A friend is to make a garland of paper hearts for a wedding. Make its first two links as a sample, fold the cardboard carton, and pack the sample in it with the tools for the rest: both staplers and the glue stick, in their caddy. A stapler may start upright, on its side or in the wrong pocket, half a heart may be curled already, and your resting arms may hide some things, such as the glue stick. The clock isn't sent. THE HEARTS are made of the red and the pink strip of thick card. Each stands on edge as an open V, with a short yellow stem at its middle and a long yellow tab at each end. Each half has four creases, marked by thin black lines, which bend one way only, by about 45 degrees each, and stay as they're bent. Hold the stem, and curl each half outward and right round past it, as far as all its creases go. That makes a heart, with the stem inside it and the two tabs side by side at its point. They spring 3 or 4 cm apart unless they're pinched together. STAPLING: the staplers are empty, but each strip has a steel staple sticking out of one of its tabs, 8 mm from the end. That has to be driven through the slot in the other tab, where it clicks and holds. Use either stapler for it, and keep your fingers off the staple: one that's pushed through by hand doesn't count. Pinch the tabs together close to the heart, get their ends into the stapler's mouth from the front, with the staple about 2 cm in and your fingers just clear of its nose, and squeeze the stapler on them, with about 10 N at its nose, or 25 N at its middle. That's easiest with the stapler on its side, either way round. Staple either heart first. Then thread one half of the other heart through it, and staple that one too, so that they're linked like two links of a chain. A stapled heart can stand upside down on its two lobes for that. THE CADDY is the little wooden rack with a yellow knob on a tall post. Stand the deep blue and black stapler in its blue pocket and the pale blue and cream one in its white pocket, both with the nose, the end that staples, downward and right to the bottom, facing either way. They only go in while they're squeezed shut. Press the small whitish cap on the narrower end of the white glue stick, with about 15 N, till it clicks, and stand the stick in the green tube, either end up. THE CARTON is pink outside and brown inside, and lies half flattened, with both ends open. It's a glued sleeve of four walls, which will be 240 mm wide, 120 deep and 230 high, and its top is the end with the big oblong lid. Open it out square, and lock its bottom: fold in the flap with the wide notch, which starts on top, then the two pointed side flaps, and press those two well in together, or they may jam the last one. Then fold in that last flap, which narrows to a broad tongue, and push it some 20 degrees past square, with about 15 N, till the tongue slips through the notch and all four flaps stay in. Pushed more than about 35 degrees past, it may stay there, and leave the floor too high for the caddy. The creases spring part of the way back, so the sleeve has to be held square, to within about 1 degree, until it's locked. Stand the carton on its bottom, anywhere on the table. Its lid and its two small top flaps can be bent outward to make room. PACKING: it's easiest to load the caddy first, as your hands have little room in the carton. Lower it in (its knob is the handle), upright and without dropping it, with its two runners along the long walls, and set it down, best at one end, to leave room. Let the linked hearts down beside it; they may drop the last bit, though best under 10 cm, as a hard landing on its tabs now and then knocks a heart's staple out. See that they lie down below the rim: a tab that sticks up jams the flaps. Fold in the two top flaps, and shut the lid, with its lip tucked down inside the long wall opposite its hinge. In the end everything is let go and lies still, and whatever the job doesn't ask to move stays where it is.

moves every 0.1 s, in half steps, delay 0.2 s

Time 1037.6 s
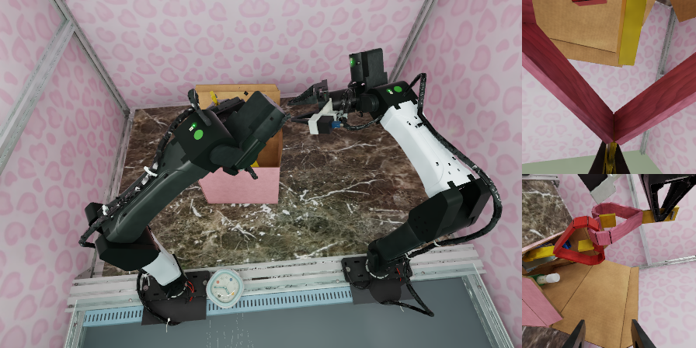C559 R513627368404528503474410536041 L471610359464528589410516459006

R534466453475500508500 L506504501
R526474458473502508500 L506504501
R517484465469502507500 L506504501
R514498473465502505500 L506504501
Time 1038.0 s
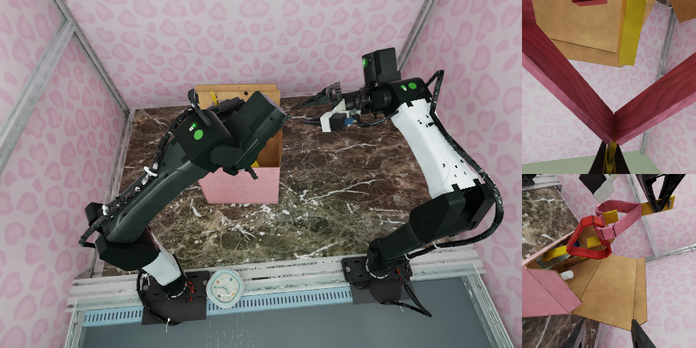C559 R520627366405531505475415547041 L471610359464528589410516459006

R518498477459508505500 L506504503
R522490480453512504500 L504504502
R521490486455512504500 L504504502
R517492489459510505500 L506504503
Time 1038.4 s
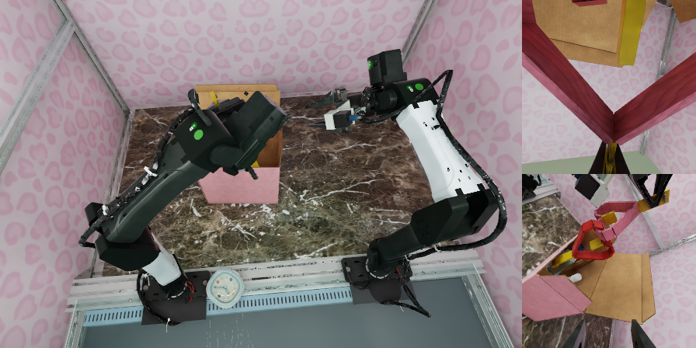C559 R523628365406533505477423559041 L471610359464528589410516459006

R512490495466510503500 L504504502
R510494501466510503500 L504504502
R516496501460514503500 L504504502
R522500500454516500500 L504504502
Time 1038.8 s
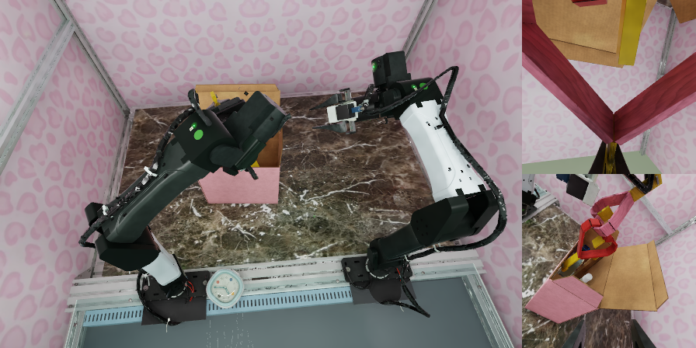C559 R525629364406535506481435574041 L471610359465528589410516459006

R526500496448520500500 L504504502
R527498492446520499500 L504504502
R527500488446520499500 L504504502
R527500488444522499500 L504502500
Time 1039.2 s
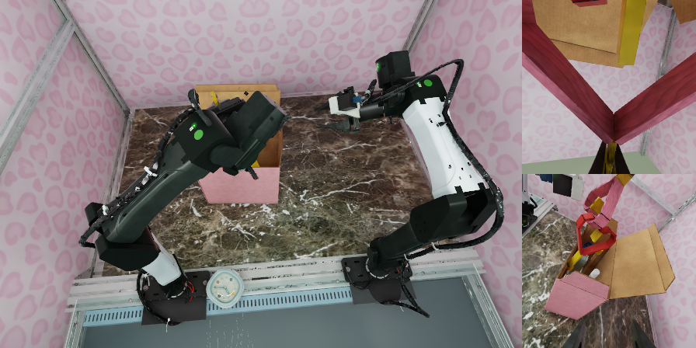C559 R529630365408539508488452587041 L471611359465528589410517459006

R527502488444522499500
R525500488446520499500
R517498489458514502500
R513496491464512503500
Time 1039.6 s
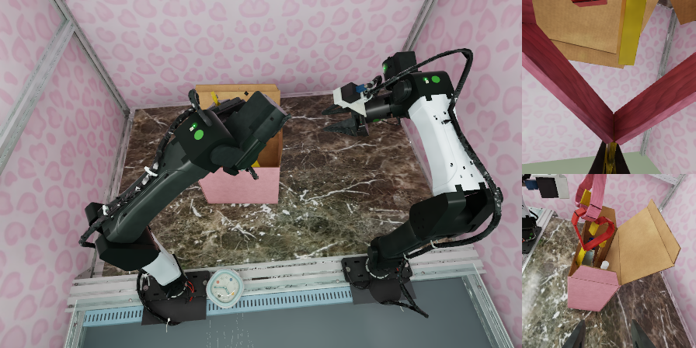C559 R534632365411544510498474597041 L471611359465528589410517459006

R509494491470510503500
R507496493476506504500
R503500492479504506500
R501506494483502507500
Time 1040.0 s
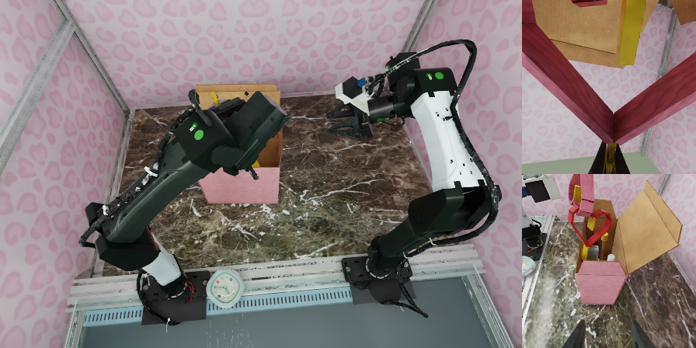C559 R536633364412548509504489599041 L471611359465528589410517460006

R499504494485500507500
R499502494487500507500
R498498496491500507500
R498496496491500507500
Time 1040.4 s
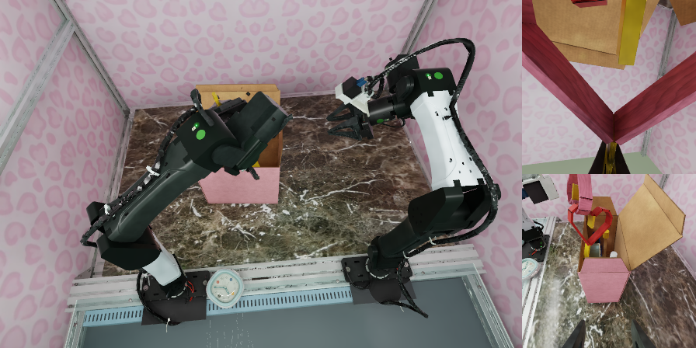C559 R536635363413548508505494600041 L472611359465528589410516459006

R498496496491500507500
R498494496493498507500
R498494496493498507500
R498494496493498507500
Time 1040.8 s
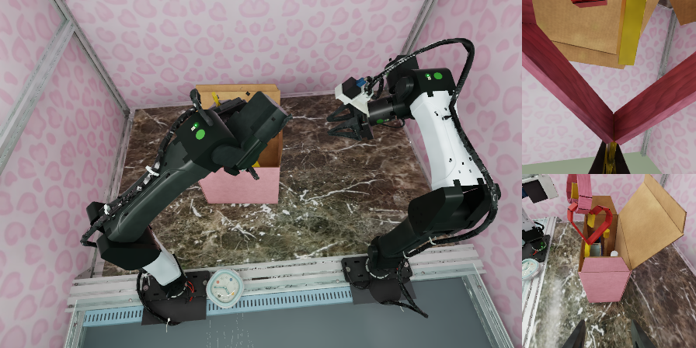C559 R536635363413549507506496600041 L472611359465528589410516459006

R498494498495498508500
R498494498495498508500
R498494498495498508500
R498494498495498508500
R498494498495498508500
R498494498495498508500
R498492498495498508500
R496490498497498508500
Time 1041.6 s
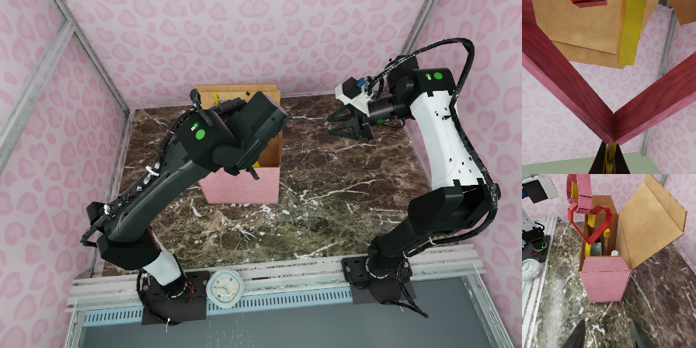C559 R537635363413549507506497600041 L472611359465528589410516459006

R494488495499498508500
R494486495501498508500
R494488495501498506500
R494488495501498506500 L499504512499494486495
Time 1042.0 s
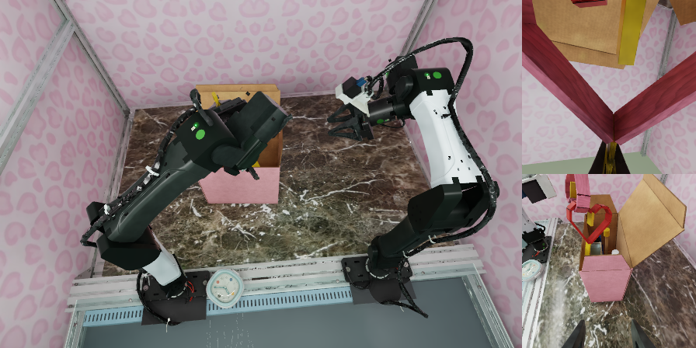C559 R537636364413549506506499600041 L472611359465528589410516459006

R494488495499498506500 L500506524499490470495
R496488496499498506500 L503522536495486461495
R496488496499498506500 L502542542491484459495
R494488495501498506500 L503554540487484461495
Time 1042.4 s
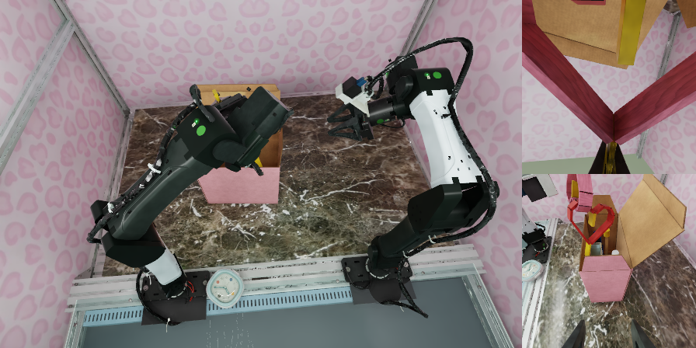C559 R537636364413548506506499600041 L472610361465530589413524458006

R494488497501498506500 L503558536486484459495
R496488498501498506500 L498558524484484458495
R494488495501498506500 L493560513484484458495
R494488495501498506500 L491572507479482462495
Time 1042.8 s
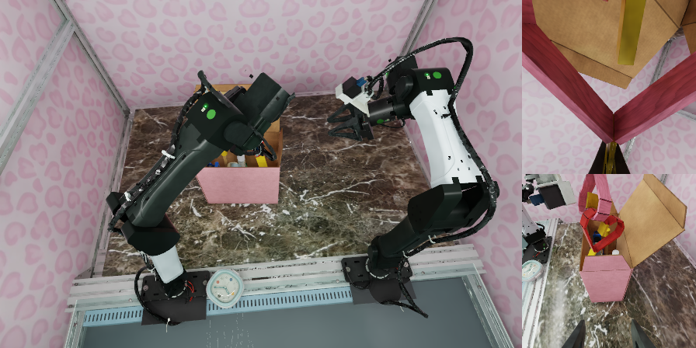C559 R537636363413548506506499600041 L473616368464540584422537449006

R494488495501498506500 L492584505475480466495
R496488496501498506500 L493588507473480466495
R494488495501498506500 L494586505475480464495
R496488496501498506500 L488570501477480460495
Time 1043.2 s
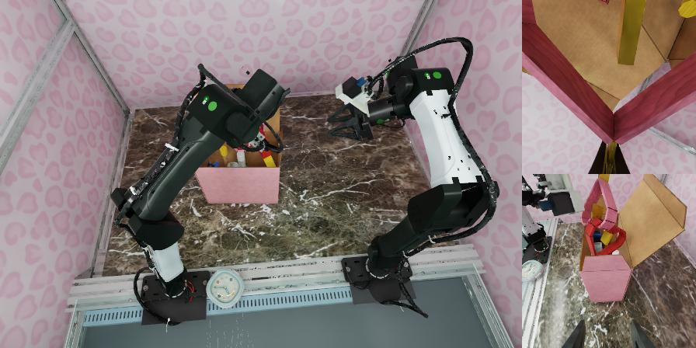C559 R537636363413548506506499600041 L471624370464553577435545439006

R496490496 L486556495482480456495
R496490496 L487544487489478459495
R496490498 L490540477493474461495
R496490498 L496542478499470468495
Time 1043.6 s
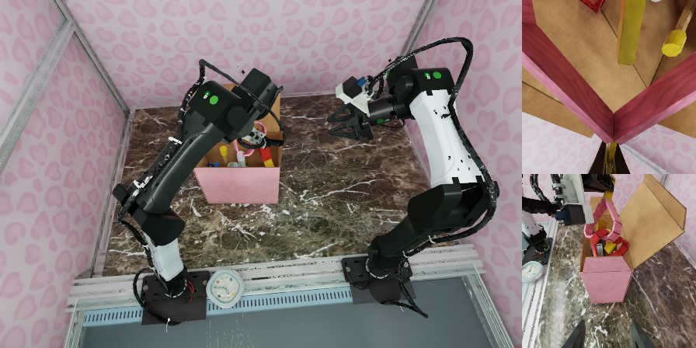C559 R537636363412548506506499600041 L469634371467566567450548428006

R496492498 L500548482500466472495
R496492498 L499538486500474480495
R496492496 L499538488500474482495
R496492498 L503538488499476484495
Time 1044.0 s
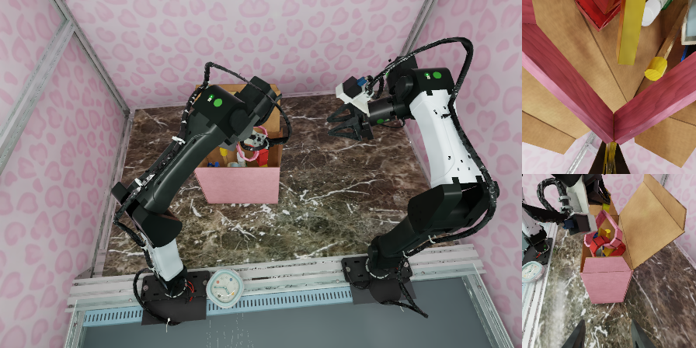C559 R537636363412548506506499600041 L468641369466571561465551421006

R496492498 L505546486497478488495
R496492496 L505538488497484492495
R496492498 L503534488497484492495
R496492498 L503534488497484492495
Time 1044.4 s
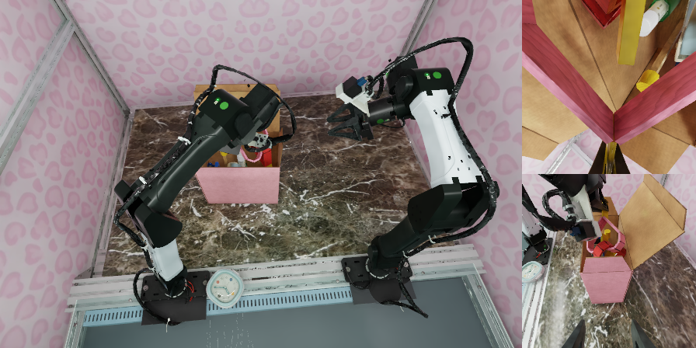C559 R537636363412548506506499600041 L468645368464573558477554419006

R498492498 L501538488497484492495
R496490496 L501538488497484492495
R496492496 L501532490497486492495
R496492498 L503528490499488492495
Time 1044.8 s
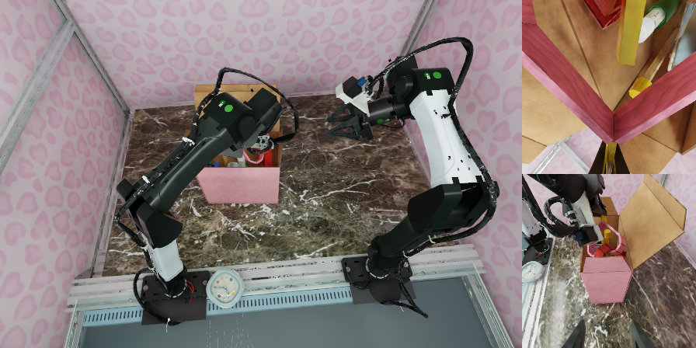C559 R537636363412548506506499600041 L468648367462574556485555418006

R498492498 L505528488499486492495
R498492498 L505528490499488492495
R496492498 L503520494499490492495
R496492498 L502518496499494494495
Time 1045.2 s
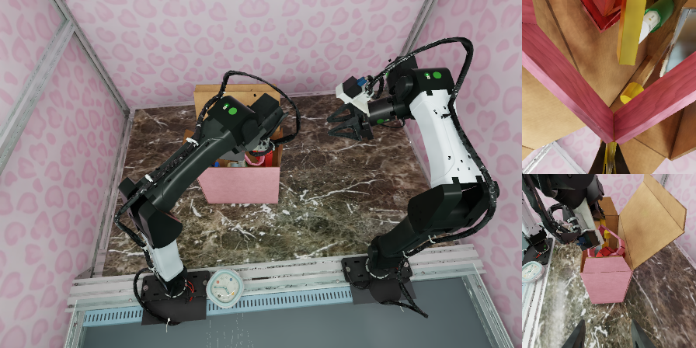C559 R537636363412548506506499600041 L469651365461574554490555417006

R496492496 L502516496496496496495
R496492498 L502514496496496496495
R496492498 L502514498498496496495
R496492498 L502514498
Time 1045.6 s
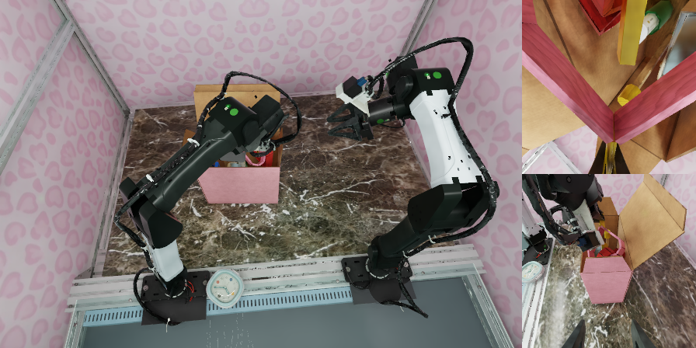C559 R537636363412548506506499600041 L469651365461575554492556417006

R496492496 L502514498
R496492498 L502514498
R498492498 L502514498
R498492498 L502512498
R498494498 L502506500
R498494498
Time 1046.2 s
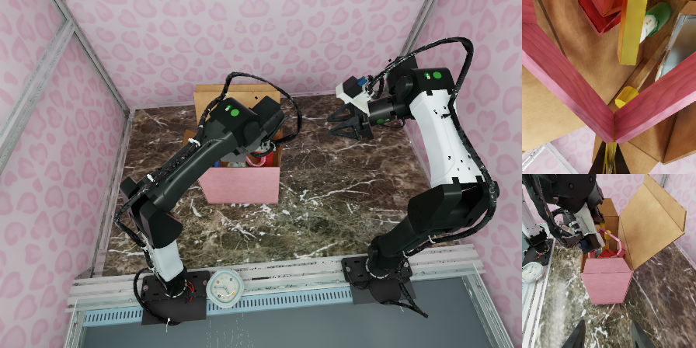C559 R537635363412547506506499600041 L469652365461575553494555417006

R498494498
R498494498
R498494498
R498494498
R500496498
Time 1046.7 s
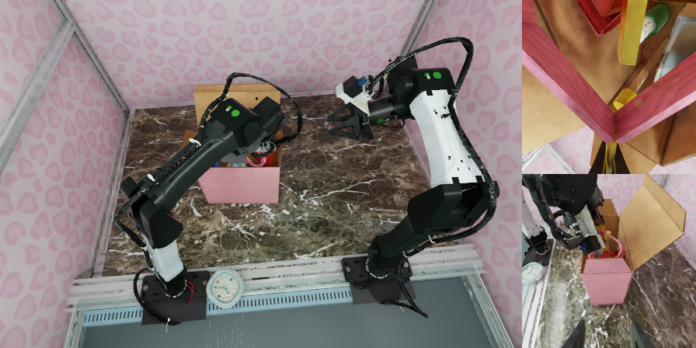C559 R536635363412547506506499600041 L469653365461575553495555417006

R500496498
hold
hold
L500512498494498497495
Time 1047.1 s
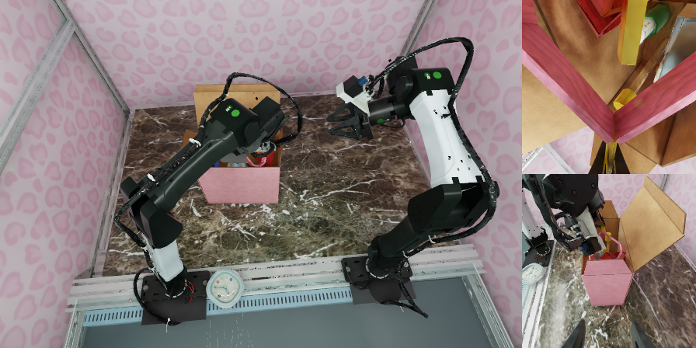C559 R536635363411546505506499600041 L469653365461576553495555417006

L500522498488496495495
L504534496485494493495
L504542496483494492495
L505544494481492492495
L503544494481492492495
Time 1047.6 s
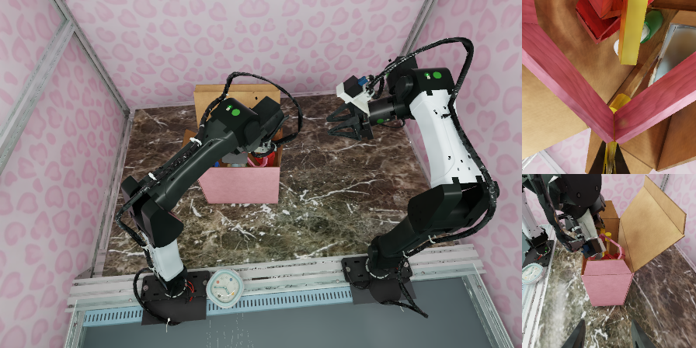C559 R536635363411546505505499600041 L470655364463579549497552415006

L501542494480492494495
L501542492478494494495
L501542490478494494495
L499540490478494496495
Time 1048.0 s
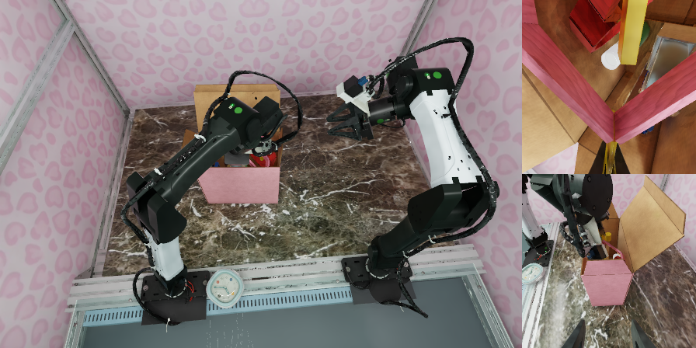C559 R536635363411546505506499600041 L471661365465584542503545411006

L497532490482496498495
L497528490484498499495
L497526490484498499495
L495526490484498499495
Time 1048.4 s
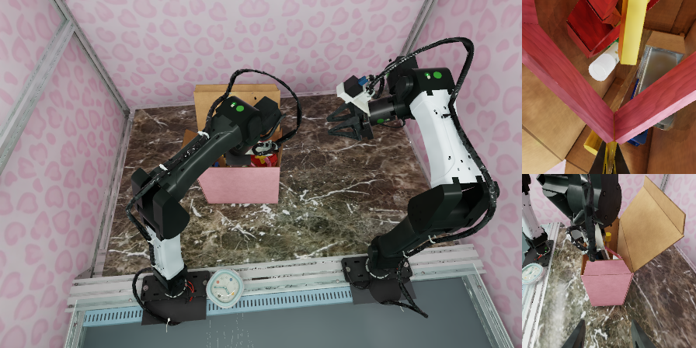C559 R536635363411546506506499600041 L471665364468588535507539408006

L495524492486498501495
L495522492486498501495
L495522492488500501495
L495518492488500503495
